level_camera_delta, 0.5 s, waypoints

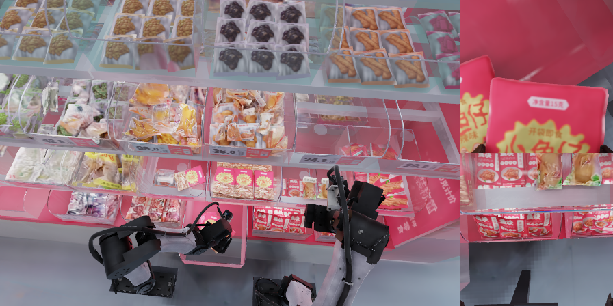R 287 669 250, 6 88 48, 99 -1 -11, 92. L -13 999 288, 32 87 37, 81 -5 -58, 72. Camera 1065, 2 82 57, 100 -2 0

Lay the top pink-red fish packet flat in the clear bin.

R500500500 L525494494493462492497
